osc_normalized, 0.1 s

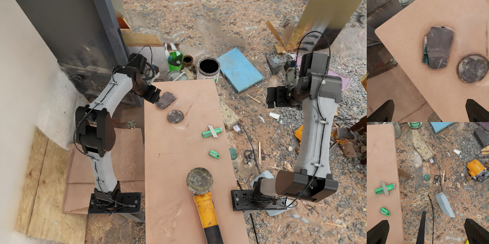R 277 -340 311, 46 0 -89, -1 -100 -1, 92. L 444 157 137, 31 -19 -93, -52 -85 0, 88. Camera -167 -8 967, 49 1 -87, -2 -100 -2

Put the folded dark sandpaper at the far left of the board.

[0.000, 0.000, 0.000, 0.000, 0.000, 0.000, -1.00, 0.047, -0.052, -0.053, -0.002, 0.008, -0.043, -0.90]
